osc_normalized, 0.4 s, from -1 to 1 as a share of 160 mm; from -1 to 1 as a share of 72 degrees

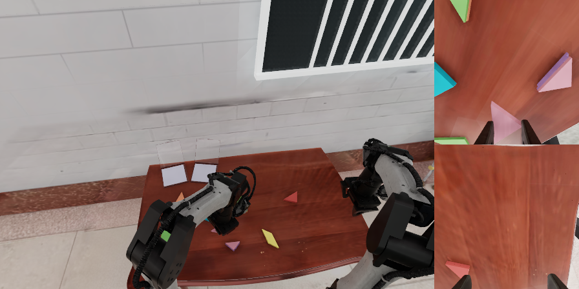R 289 -365 134, -1 1 -100, -100 -4 1, 66. L 242 83 70, -1 10 -99, -82 -57 -5, 25. Camera -93 75 824, 70 1 -71, -1 -100 -2

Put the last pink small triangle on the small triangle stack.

[0.000, 0.000, 0.000, 0.000, 0.000, 0.000, -0.42, -0.156, -0.151, -0.069, -0.040, -0.001, -0.245, 0.57]
